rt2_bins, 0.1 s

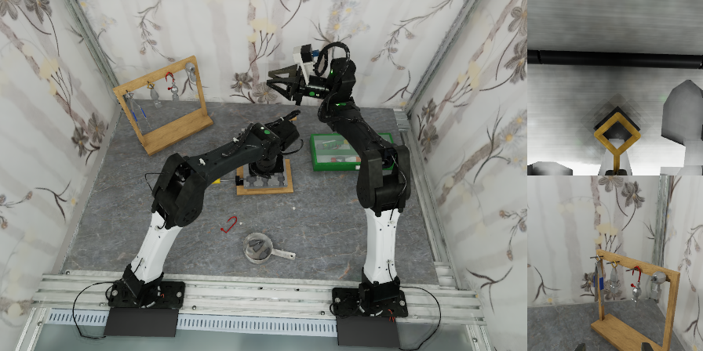R 508 -18 342, 13 99 9, 99 -13 0, 31. L 370 -7 87, 28 1 -96, 11 -99 2, 3. Camera -149 -6 903, 53 0 -85, 3 -100 1

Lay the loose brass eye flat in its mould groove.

0 128 128 128 128 128 128 174 128 128 128 128 128 129 255
